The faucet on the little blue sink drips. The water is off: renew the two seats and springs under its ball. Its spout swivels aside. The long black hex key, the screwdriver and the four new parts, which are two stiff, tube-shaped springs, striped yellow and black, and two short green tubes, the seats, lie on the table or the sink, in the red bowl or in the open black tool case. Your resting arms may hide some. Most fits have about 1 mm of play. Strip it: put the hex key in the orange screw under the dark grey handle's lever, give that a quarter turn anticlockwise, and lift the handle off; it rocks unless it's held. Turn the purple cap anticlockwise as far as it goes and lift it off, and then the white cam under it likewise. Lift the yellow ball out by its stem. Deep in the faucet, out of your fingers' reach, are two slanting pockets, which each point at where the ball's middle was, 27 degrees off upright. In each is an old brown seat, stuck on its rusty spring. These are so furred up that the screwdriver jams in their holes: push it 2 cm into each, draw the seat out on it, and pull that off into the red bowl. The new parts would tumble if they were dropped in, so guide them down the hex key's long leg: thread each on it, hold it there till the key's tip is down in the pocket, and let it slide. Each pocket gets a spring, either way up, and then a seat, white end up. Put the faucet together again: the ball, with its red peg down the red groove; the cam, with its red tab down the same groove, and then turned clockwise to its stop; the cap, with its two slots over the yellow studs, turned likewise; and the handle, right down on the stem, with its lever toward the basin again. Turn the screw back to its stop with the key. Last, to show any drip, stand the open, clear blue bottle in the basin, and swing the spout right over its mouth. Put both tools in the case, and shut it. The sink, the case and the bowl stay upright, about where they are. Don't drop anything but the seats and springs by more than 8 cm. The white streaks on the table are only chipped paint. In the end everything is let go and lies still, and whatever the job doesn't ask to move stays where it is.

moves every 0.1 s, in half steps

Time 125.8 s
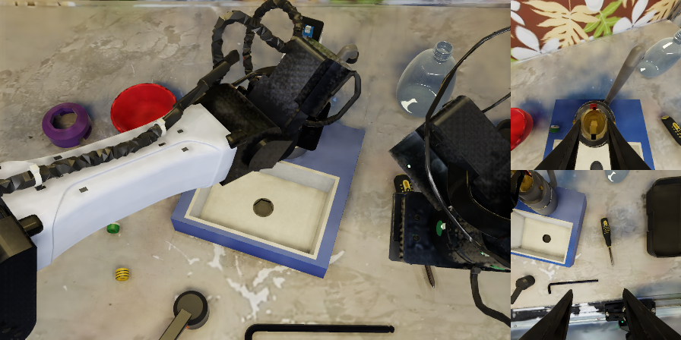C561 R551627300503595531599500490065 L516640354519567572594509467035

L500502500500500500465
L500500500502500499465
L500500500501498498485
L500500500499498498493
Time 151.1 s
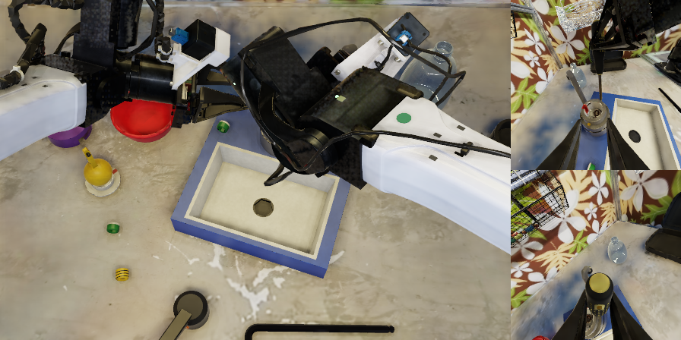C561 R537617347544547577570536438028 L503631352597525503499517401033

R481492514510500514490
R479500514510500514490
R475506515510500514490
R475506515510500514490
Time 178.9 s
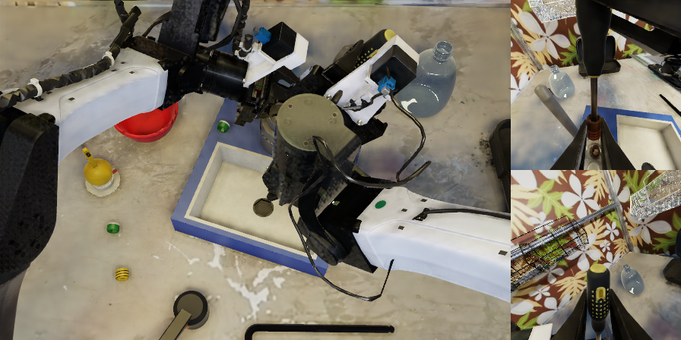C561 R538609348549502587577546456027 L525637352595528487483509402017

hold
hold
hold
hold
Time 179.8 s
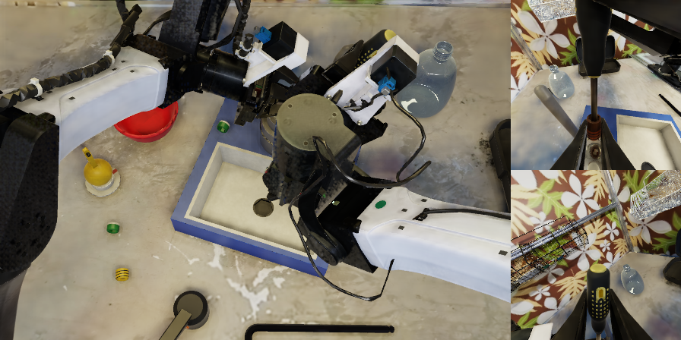C561 R538609348549502587577546456027 L525637352595528486483509402017

R515466494 L493508504
R519462493 L492510502
R519462493 L493514504
R519462493 L491516505
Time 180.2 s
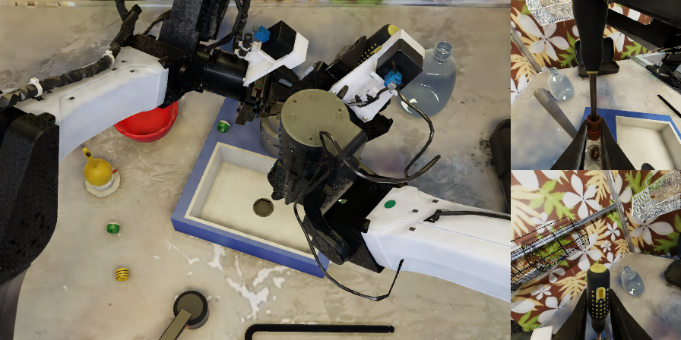C561 R538607348548503588578546457027 L525636352595527485482509402017

R521462492 L491520505
R521462492 L490522507
R519464493 L490520507
R515470494 L490520507
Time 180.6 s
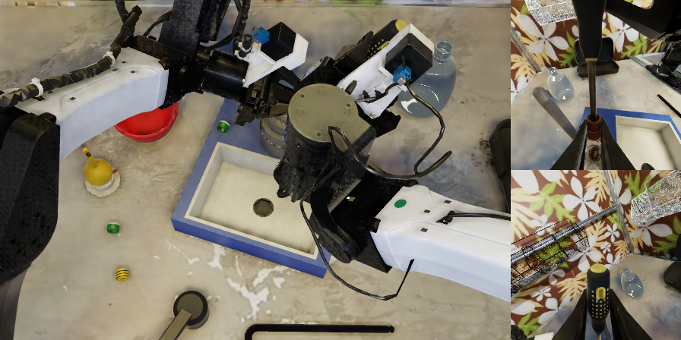C561 R540605348548503588577546456027 L525637351595527485482509402017

R511474495 L490518507
R507476494 L490516507
R507476496 L490516507
R507476496 L492512508
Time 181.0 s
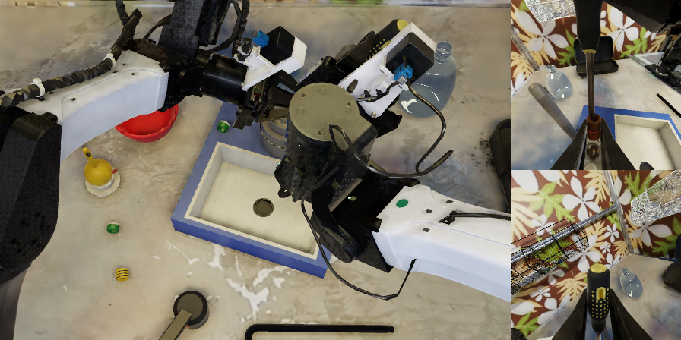C561 R540605348548503588578545456027 L525638351595527485482508402017

R507476496 L494506510
R505478496 L496502509
R503486497 L499502504
L499504502
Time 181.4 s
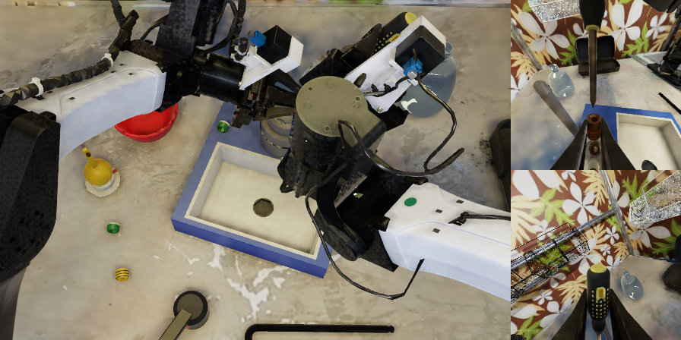C561 R541601347549502587576547456027 L524639352595527486483509402017

L501504502
hold
hold
hold
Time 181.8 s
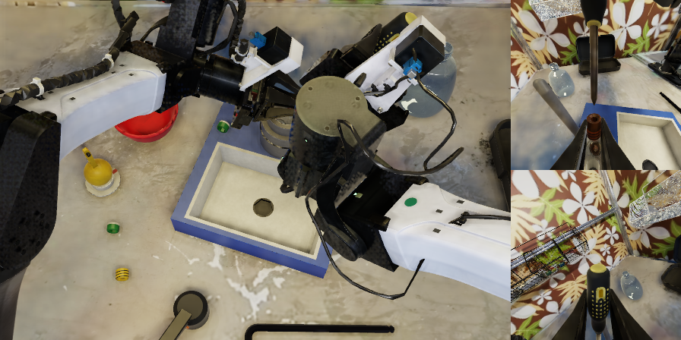C561 R541601347549502587577547456027 L524639352595528486483509402017

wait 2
L472492504
L443484510501500502490
L416478511499500504490
L435472504
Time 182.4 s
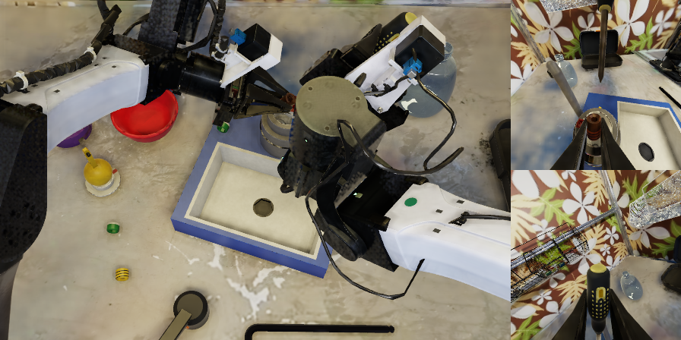C561 R541601347549502587577547456027 L515641356595531489487506401017

L437470499502500506490
L438474494503498512490
L431476496503496518490
L419476506504490524490
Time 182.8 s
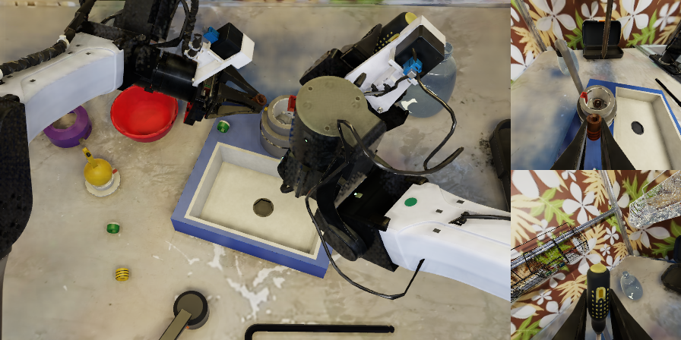C561 R541601347549502587577547456027 L505644357592537491490502401017

L410474512506486528490
L415478507506488528490
L416480505504488528490
L417480506504488530490
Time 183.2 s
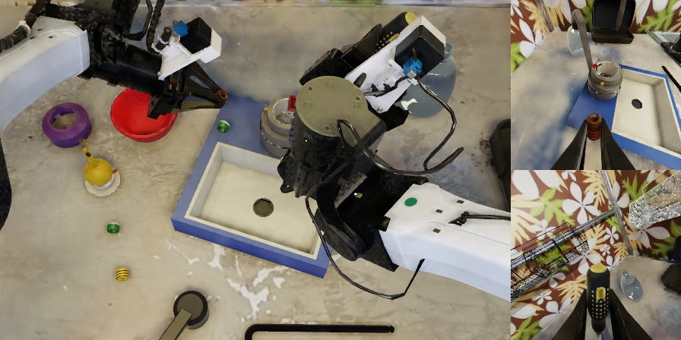C561 R541601347549502587577547456027 L491648361586550499499499400017

L419480506504488530490
L415478507504488530490
L417478506504488530490
L421478505504488528490
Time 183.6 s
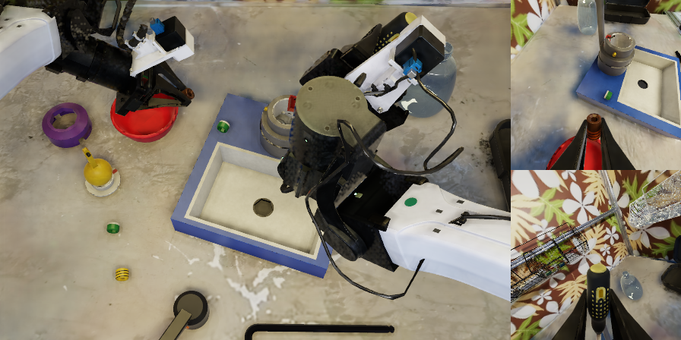C561 R541601347549502587577547456027 L477651364578563505508498400017

L444472501504494522490
L454470498505496519490
L462468498506496515490
L462472498504496515490
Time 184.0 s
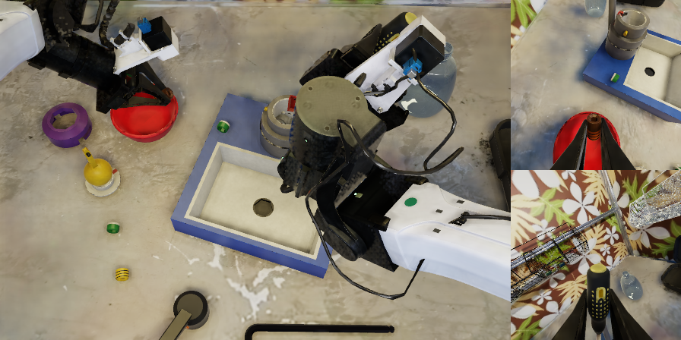C561 R541601347549502587577547456027 L470653366571570508513498401017

L462468498504496513490
L468466498505498511490
L477466498507500509490
L480468495504500507490
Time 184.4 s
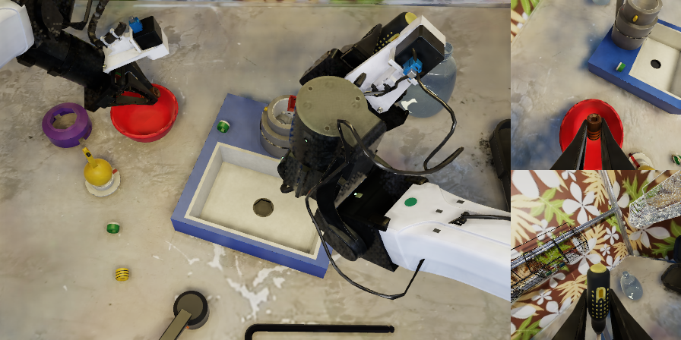C561 R541601347549502587577547456027 L465654367567574510516499401017

L481468497504500507490
L481466497504500507490
L482468497505500505490
L488470495
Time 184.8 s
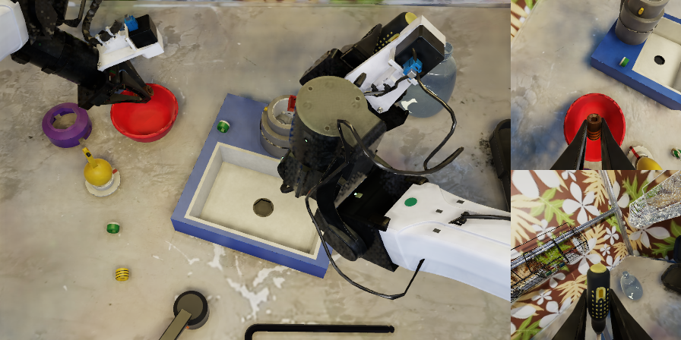C561 R541601347549502587577547456027 L462653368564576511518500402017

L494470493
L498470492
L500470492
L500468492
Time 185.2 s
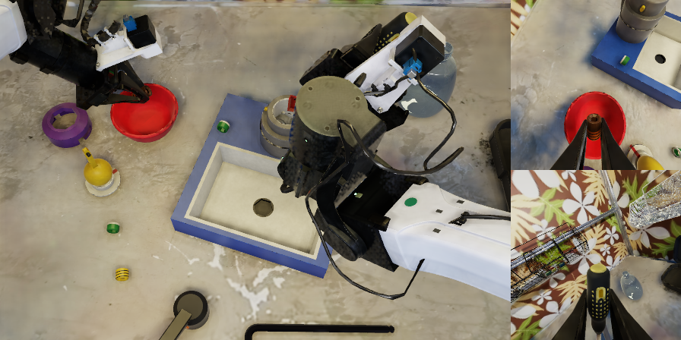C561 R541601347549502587577547456027 L462653367564576511518499402017

L500468492
L501470496
L499476498
L500488500
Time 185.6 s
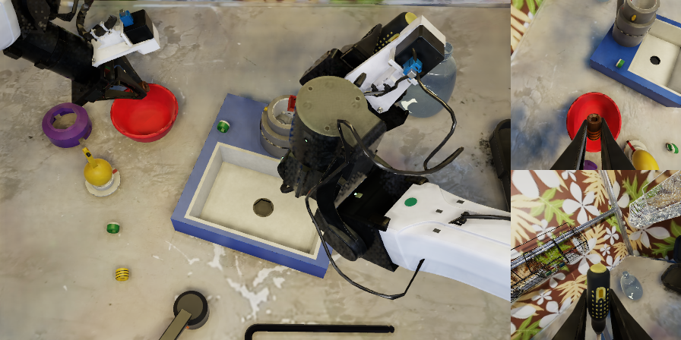C561 R541601347549502587577547456027 L462649367564576512516502401017

hold
L500506500
L500506500
L500506500
L500504500
L501504502
L502504499
L502504499
L502504499
L502504499
L502504499
L502504499
L502504499
L502504499
L502504499
L500504500
L501520502
L500534506
L501534504
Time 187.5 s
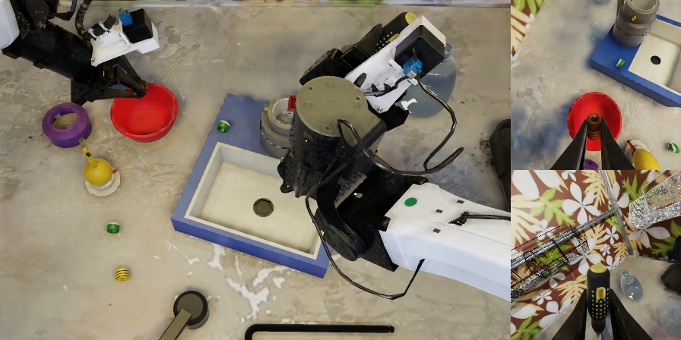C561 R541601347549502587577547456027 L462650367564576513516503401017

L500542506
L499546504
L500546506
L499538504
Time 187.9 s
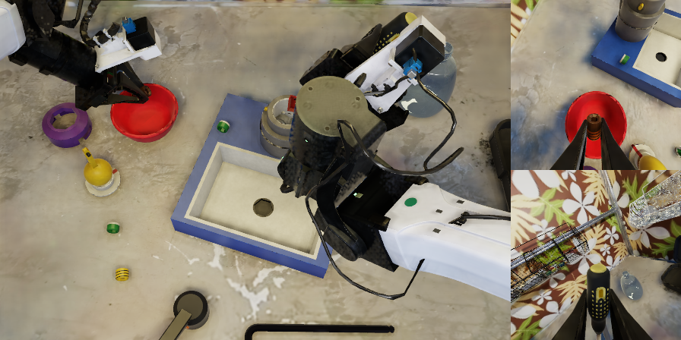C561 R541601347549502587577547456027 L462654368564576512516502401017

L499532504
L499530504
L499534502
L499538502
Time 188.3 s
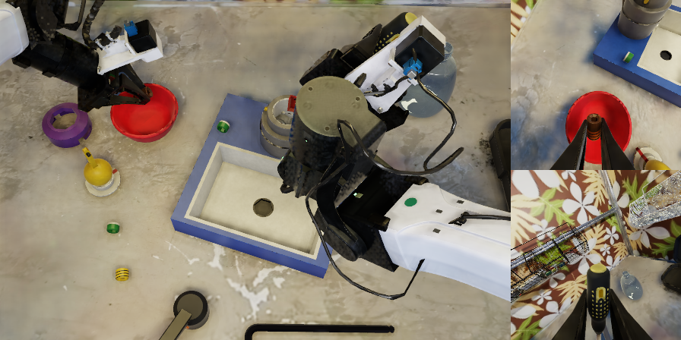C561 R541601347549502587577547456027 L462656369564576513516503401017

L498540501
L498532501
L498526501
L498520501
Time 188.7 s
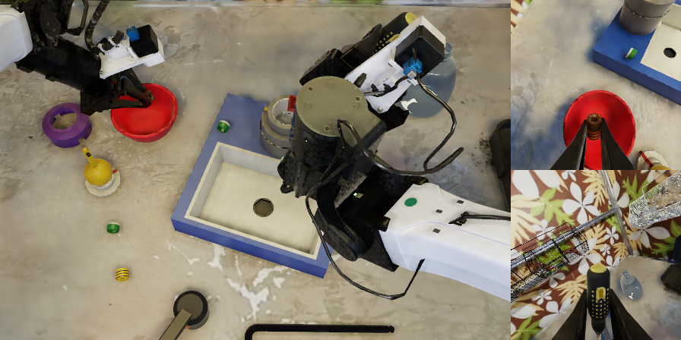C561 R541601347549502587577547456027 L462658369564576512516502401017

L498518499
L498518499
L498518499
L498518499
L499512496
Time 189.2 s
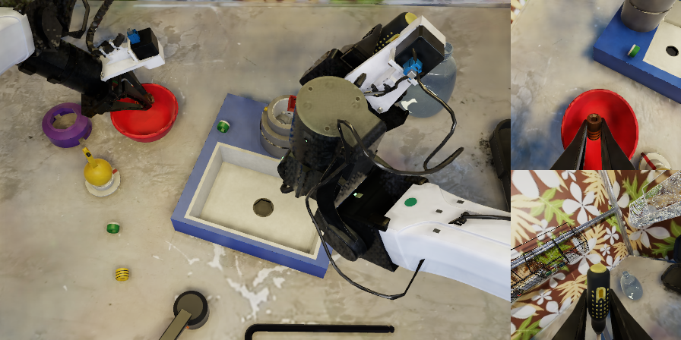C561 R541601347549502587577547456027 L461660369564576512516501401017

L499506498
hold
L501496502
L501496502
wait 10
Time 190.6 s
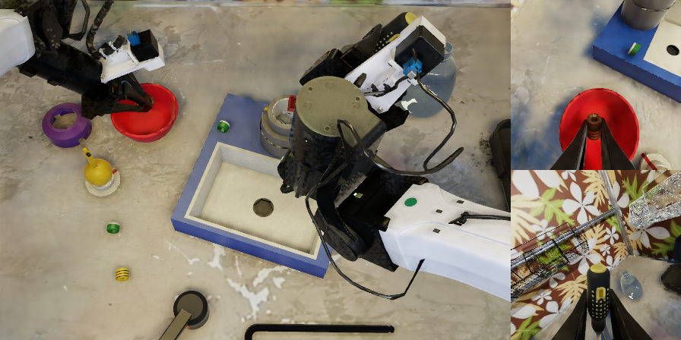C561 R541601347549502587577547456027 L461661369564576512517501401017

hold
hold
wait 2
L500500500500500500514
L500500500500500500513
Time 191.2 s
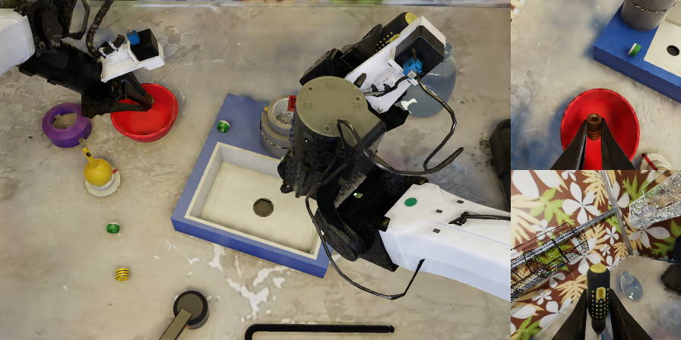C561 R541601347549502587577547456027 L461660369564576512517501401023

L500500500500500500511
hold
hold
hold
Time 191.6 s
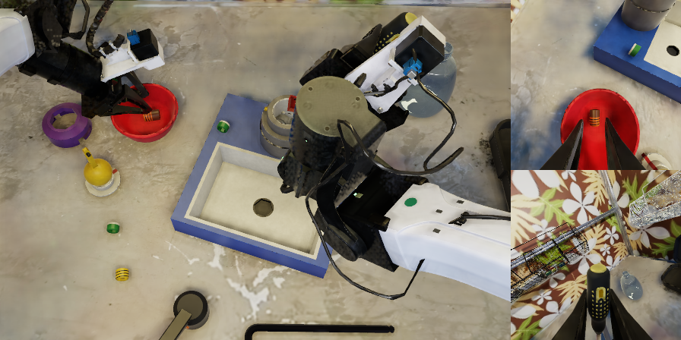C561 R541601347549502587577547456027 L461660369564576512517501401029

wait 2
L499474498
L499446498
L499422498
L500408494
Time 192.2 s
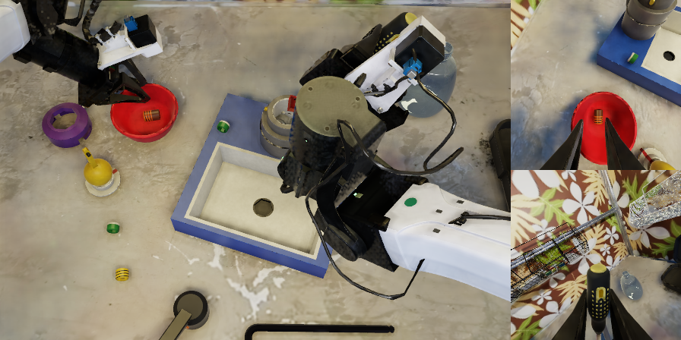C561 R541601347549502587577547456027 L462654371564576513517503401029

L500432485
L499458480
L500482477492500502500
L500482484
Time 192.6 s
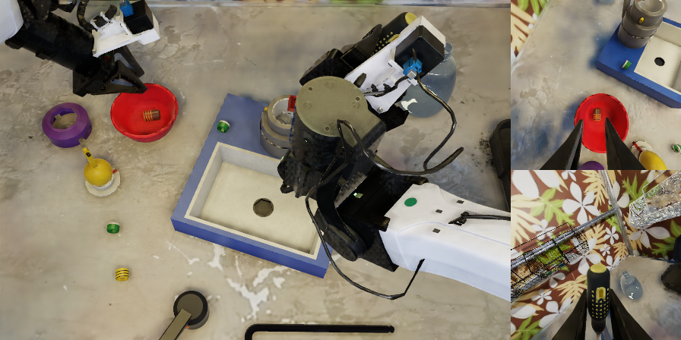C561 R541601347549502587577547456027 L462649370564576512517501401029

L499482488
L500482492
L500484494
L499484496
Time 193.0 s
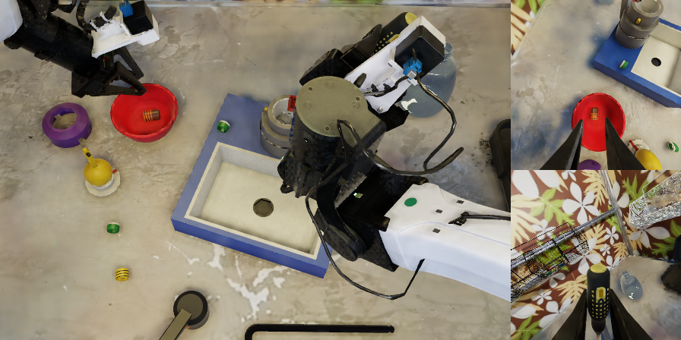C561 R541601347549502587577547456027 L461649369564576510517499401029

L499484498
L500488500
L500496500
hold
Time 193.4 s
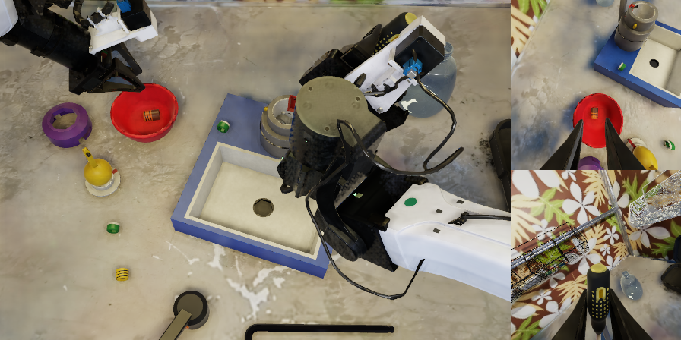C561 R541601347549502587577547456027 L461646369564576511517501401029

L500504500
L500504500
hold
hold
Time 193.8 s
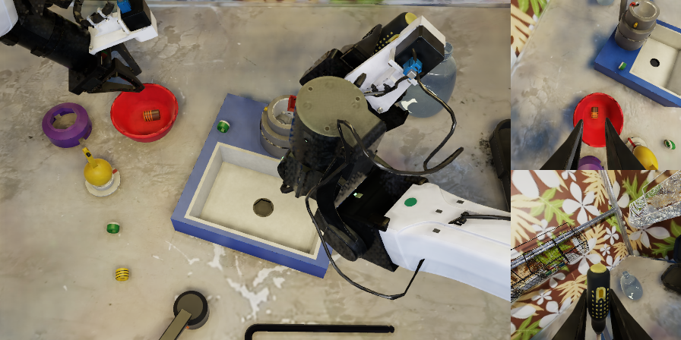C561 R541601347549502587577547456027 L461647369564576512517501401029

hold
R485500506498486494490 L518494491504490491507
R468500511497472488490 L534486482507478479507
R455500517495458481490 L548474478511466472500
R448492516496452478490 L560456494519462466500
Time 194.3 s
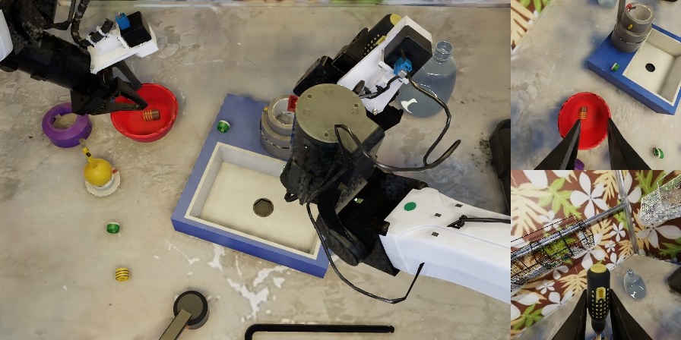C561 R537604349539503592584540463027 L463647362565574518527499404035

R447482517497448480490 L566448507522460461500
R446474515499446482490 L563452511522458459500
R446470515499446482490 L561454512519456457500
R444476514498446478490 L559452511520456459500
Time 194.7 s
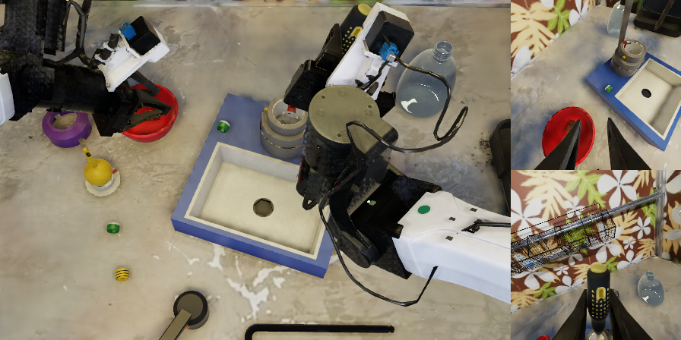C561 R530604352516503599594532484027 L472643357571561535545500411035

R442482514497446476490 L558448513522454459500
R441484512497444476490 L552444515524452460500
R443480510497444476490 L547448514524450460500
R441474506498444478490 L545450512524450460500
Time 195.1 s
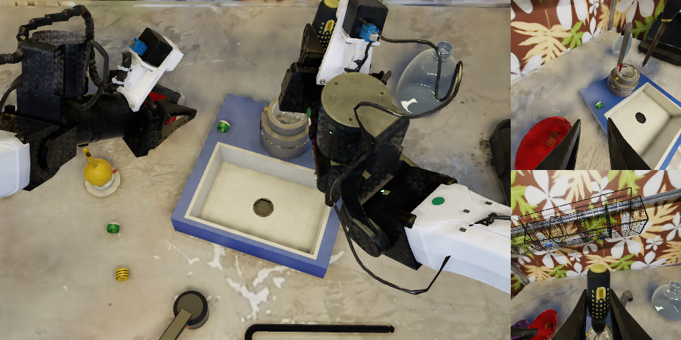C561 R522607355492508599598519506027 L480640353570548553561498421035

R440468506499444480490 L543452513524448458500
R438460507501442481490 L541454512524448458500
R436454507503442482490 L538452508523446456500
R435456506503442482490 L535450507525446456500
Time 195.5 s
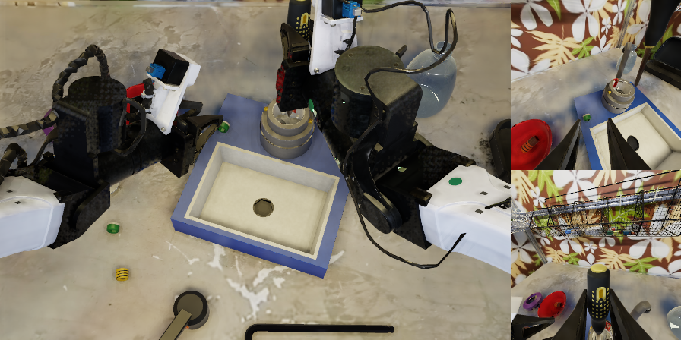C561 R515606357468515594595511530027 L489640349564535568575493434035

R433464504503442481490 L530448504525444454500
R433474506500442479490 L528450503525444454500
R435484506498444478490 L523462502523442454500
R437486505498444478490 L520476499519442455500
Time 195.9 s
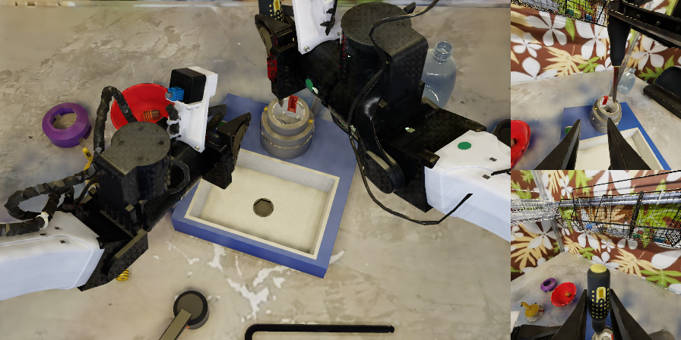C561 R507605360447521582585504553027 L498635346553518583585485449035

R436484501500442477490 L515482496517442456500
R438482501500442477490 L512480492517442456500
R440484500500442477490 L510484493518442453500
R443488497498442478490 L514484492518444453500
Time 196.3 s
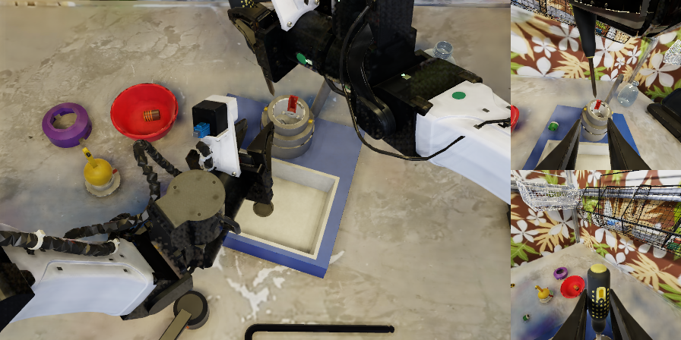C561 R498605363431530566568497573027 L505636342536506593591475467035

R457496493499450482490 L510498493519448455500
R470506488498460486490 L502510493515454458500
R481510484499468490490 L495520495513462465500
R484502488502474491490 L491518496510468470500
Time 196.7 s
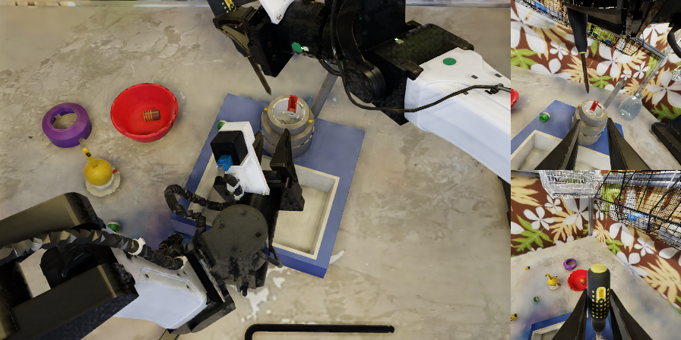C561 R494608362423538551554496584027 L509639340519497598592465481035

R488490493505480496490 L491512496510476475500
R495486495506486500490 L491504496507484479500
R501486496507490502490 L491504496504490484500
R503490497507492502490 L493506498503494489500
